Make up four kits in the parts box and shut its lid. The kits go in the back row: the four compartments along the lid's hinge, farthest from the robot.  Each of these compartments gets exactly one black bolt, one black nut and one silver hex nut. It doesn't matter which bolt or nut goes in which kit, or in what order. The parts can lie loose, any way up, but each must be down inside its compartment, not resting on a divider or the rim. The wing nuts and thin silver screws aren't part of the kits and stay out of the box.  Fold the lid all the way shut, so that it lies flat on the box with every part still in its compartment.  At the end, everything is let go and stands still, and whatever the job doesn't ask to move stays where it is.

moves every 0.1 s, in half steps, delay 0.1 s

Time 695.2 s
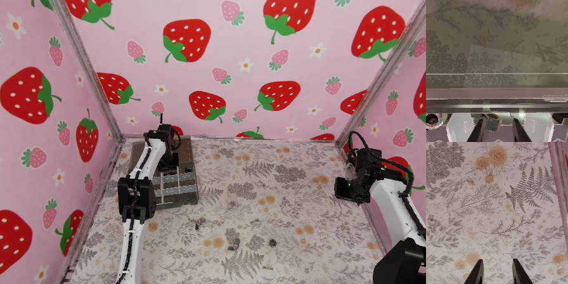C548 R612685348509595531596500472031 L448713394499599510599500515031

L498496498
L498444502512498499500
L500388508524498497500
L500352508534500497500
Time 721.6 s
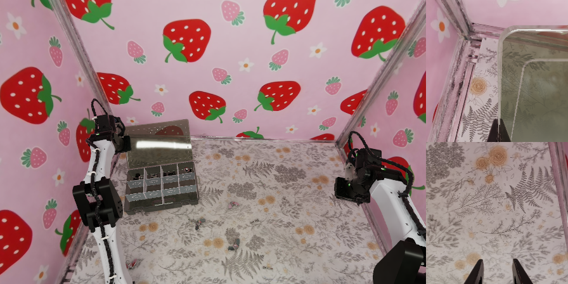C548 R612685348509595531596500472031 L398694415492581558599499515002

L498506498
L496454510518498503504
L493400520538498508500
L491380524553498512500
L489360529565500515500
L489336523583500518500
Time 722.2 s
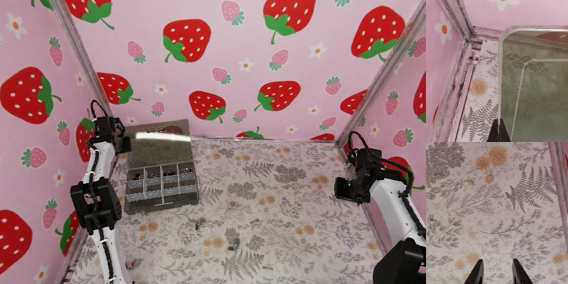C548 R612685348509595531596500472031 L398693414491578562599499516002

L489312521597500522500
L492296502613500525500
L496284490623502527500
L499290470629502528500
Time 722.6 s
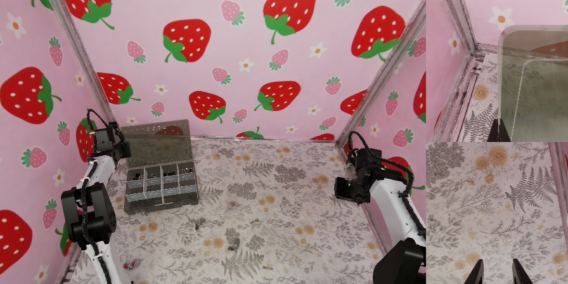C548 R612685348509595531596500472031 L399689410487562578599500516002

L504294450633502528500
L505336436627502526500
L509376422621502525500
L510402415609500521500
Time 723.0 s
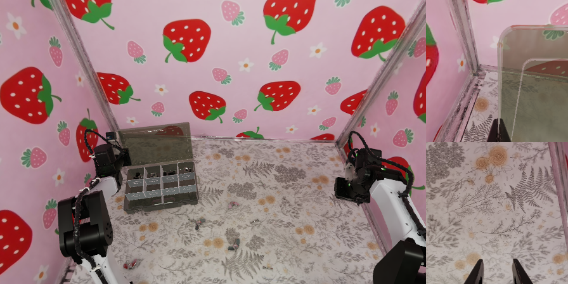C548 R612685348509595531596500472031 L400685404486535592599500515002

L512426411599500518500
L510448419579500515500
L509470436558500509500
L506492456534502504500
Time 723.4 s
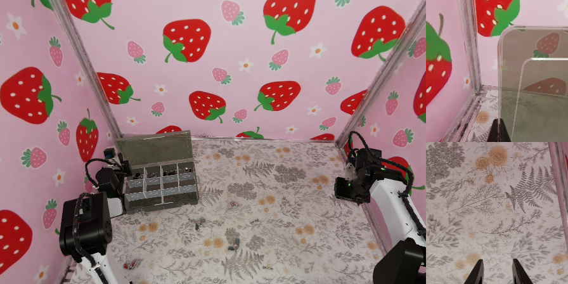C548 R612685348509595531596500472031 L401684395484503599599500516002

L505512472514502501500
L503512480
L501512484
L501512486
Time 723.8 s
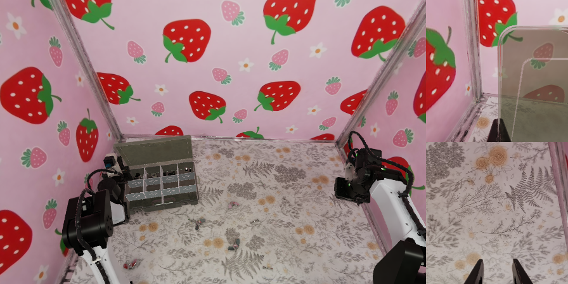C548 R612685348509595531596500472031 L401684392484493598599500516002

L501512486
L501512486
L501512486
L501510488
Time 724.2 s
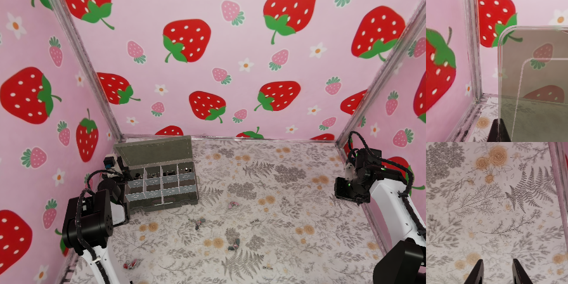C548 R612685348509595531596500472031 L401684392484492598599500516002

L502510492
L502510496
L502510500
L502510500
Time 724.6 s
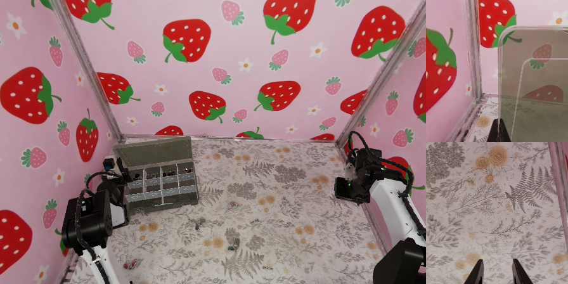C548 R612685348509595531596500472031 L401684390484492598599500516002

L502510500
L502510500
L502510500
L502510500
L502510500
L502510500
L502510500
L502508500
L502508500496500498518
L500508500496500498518
L500496502500500500513
L496458508516500505500
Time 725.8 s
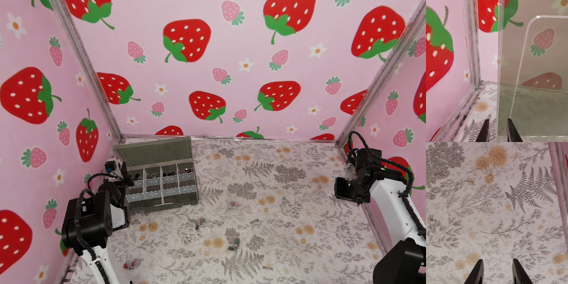C548 R612685348509595531596500472031 L402692389485502599599498515019

L494448508520498507500
L496446508520498507500
L498420498524498509500
L499402486526498509500
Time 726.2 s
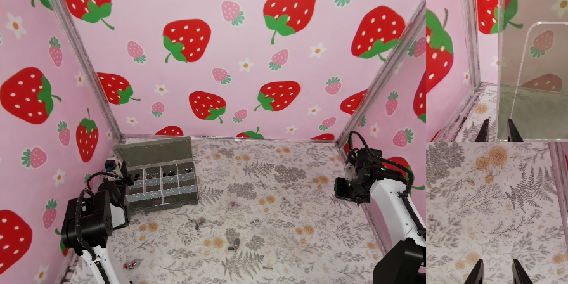C548 R612685348509595531596500472031 L402689390485499599599498515020

L503410466520496507500
L506420450518496505500
L511436429506494502500
L513446421498494500500
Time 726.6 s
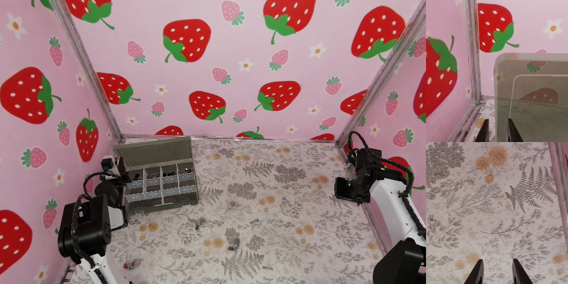C548 R612685348509595531596500472031 L403679386485491598599499515020

L519430421482494497500
L523418425468494493500
L531420435441496489494
L538444442417498484494
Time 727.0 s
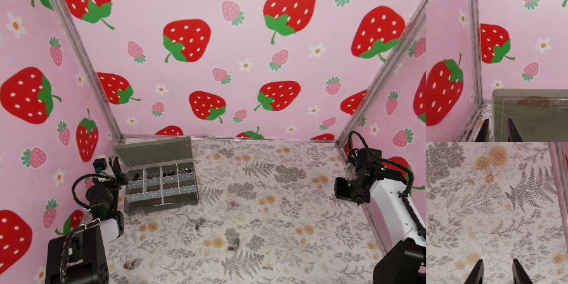C548 R612685348509595531596500472031 L406661374484492598599499516019

L540520488387500479490
L539592518359500476492
L542606544357500478495
L545594558367500482500
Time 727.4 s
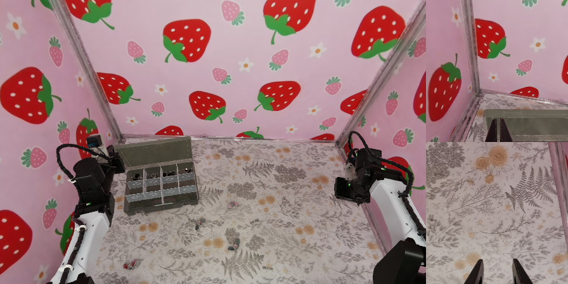C548 R612685348509595531596500472031 L411648376486520597599497515003

L541584572385500487500
L537576576405498490505
L525590557422496493505
L516596535434496495500
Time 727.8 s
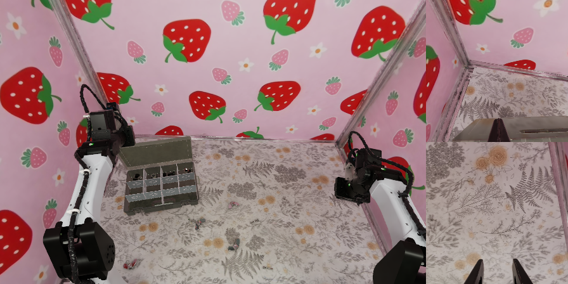C548 R612685348509595531596500472031 L417652397491560579599497514001

L509586512450496496500
L506570502462496498500
L507552488472496499500
L508534490480498501500
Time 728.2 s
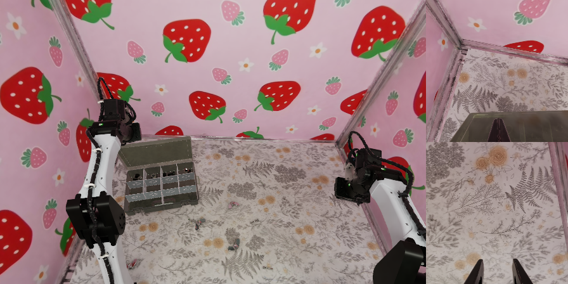C548 R612685348509595531596500472031 L418663404492576564599497515001

L505522488486498503500
L504514490490498502500
L504510490492498502500
L504510492494498502500
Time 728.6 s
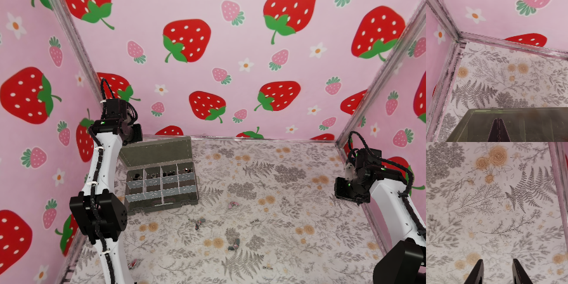C548 R612685348509595531596500472031 L418665403493579561599497516001

L504510492494498502500
L504510494494500502500
L504510494
L500508496
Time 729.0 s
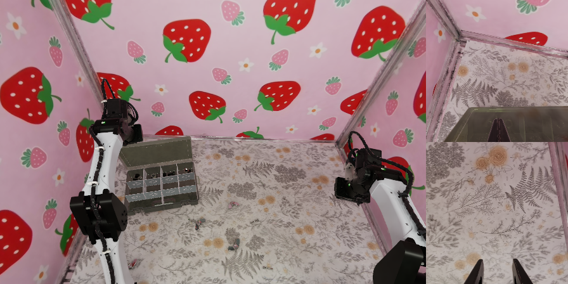C548 R612685348509595531596500472031 L419666403492580560599498516001

L498504498
hold
hold
L500486490502500502500
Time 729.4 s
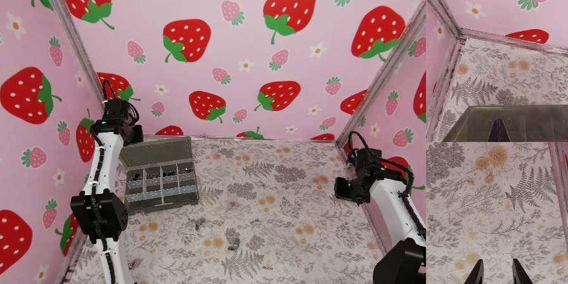C548 R612685348509595531596500472031 L419666403492581559599498516001

L501468482506500502500
L504474462502500500500
L510478444498500500500
L512486419494500498500
L516492405492500498500
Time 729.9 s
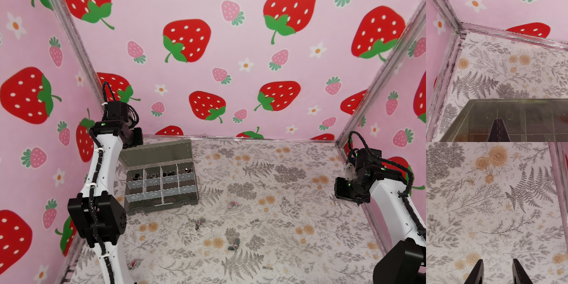C548 R612685348509595531596500472031 L419667398492582556599499516001

L519506391488500497500
L521516389486500497500
L521534389482500495500
L519552391478500495500
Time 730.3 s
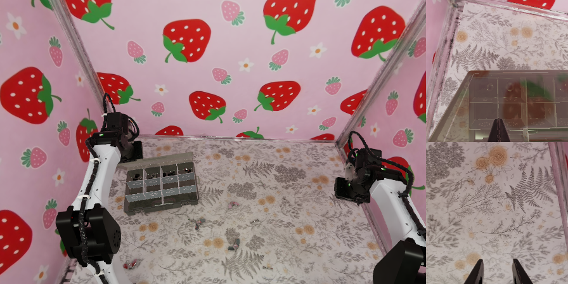C548 R612685348509595531596500472031 L422671381493588547599499516001

L518582399470500493500
L518602409464500492500
L517604423464498492500
L517596431466498492500
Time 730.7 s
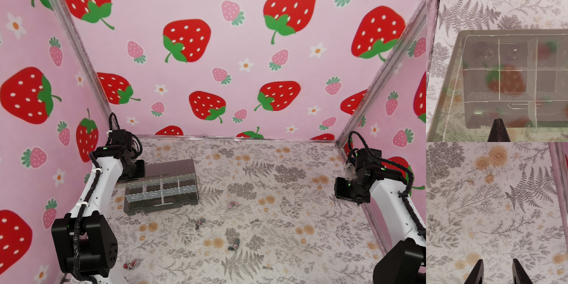C548 R612685348509595531596500472031 L424685366495595531599500516001

L516586445470500491500
L514584455472500491500
L512574465476500491500
L513564471478500493500
